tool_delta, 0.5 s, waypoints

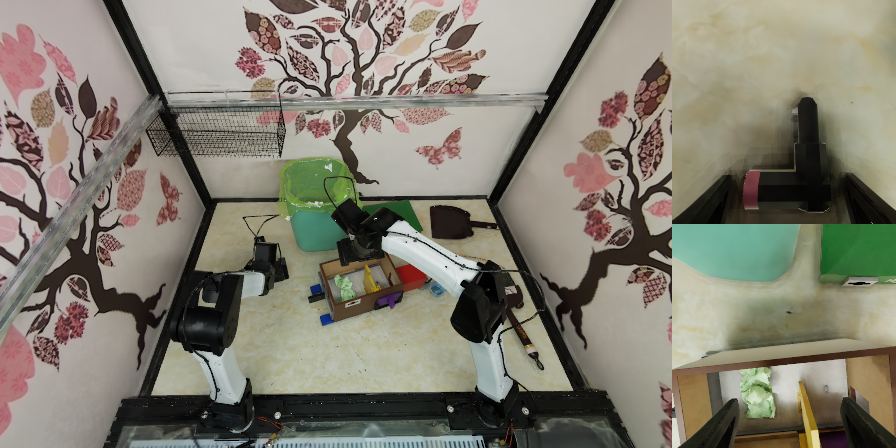R 53 726 496, -8 92 38, 98 0 22, 74. L -238 873 537, -16 76 63, 97 1 24, 81. Camera 889, -1 76 64, 100 1 0

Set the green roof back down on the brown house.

R556591555498502506500 L500500500500500500501
